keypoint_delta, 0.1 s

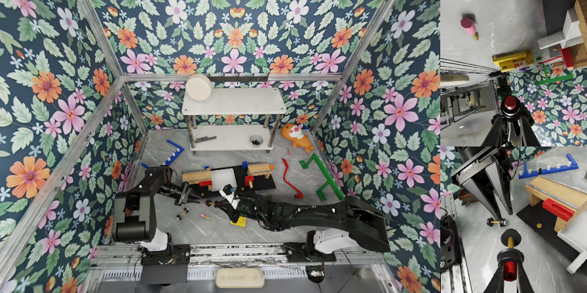R 5 756 288, -82 47 33, 47 22 85, 14. L -97 776 320, 85 52 -11, 26 -24 94, 21. Camera 908, 0 78 63, 100 0 0

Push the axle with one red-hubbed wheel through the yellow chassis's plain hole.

R500500500507503512493497488 L504505501501497506500500497
